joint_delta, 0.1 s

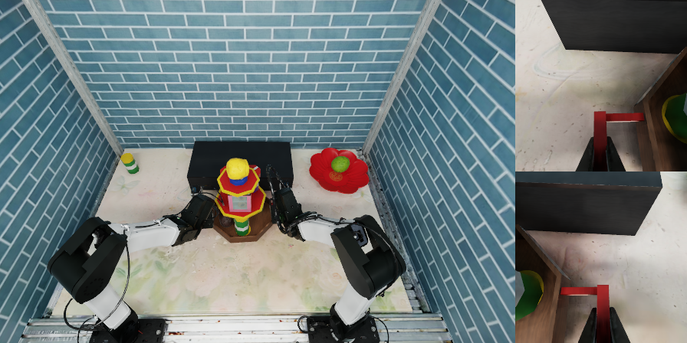R joints 28 96 45 4 17 18, 386 -161 66, 71 4 -71, 6 -100 0, 10. L joints -35 97 47 -1 -26 -29, 367 138 65, 70 4 -71, 6 -100 0, 10. Camera -120 -52 890, 64 -2 -77, -1 -100 1

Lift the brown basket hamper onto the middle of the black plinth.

R498483507523506482490 L500478505514472509490
